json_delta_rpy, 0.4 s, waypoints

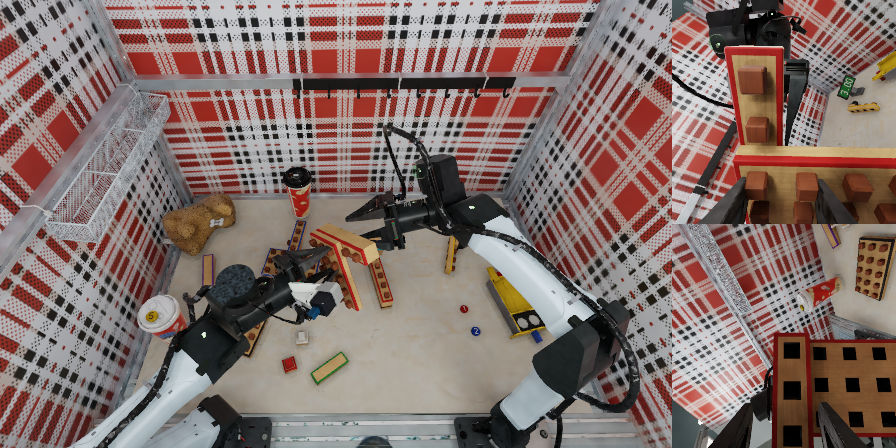R 303 20 372, -3 96 -29, -39 -28 -88, 47. L 237 72 360, 61 -79 -2, -40 -28 -87, 45. Camera -122 57 899, 64 0 -77, -1 -100 -1

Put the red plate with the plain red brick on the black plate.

{"right": {"position": {"x": 0.6, "y": -1.2, "z": -3.4}, "rotation": {"roll": -0.8, "pitch": 0.0, "yaw": -0.6}}, "left": {"grip": 0.34}}
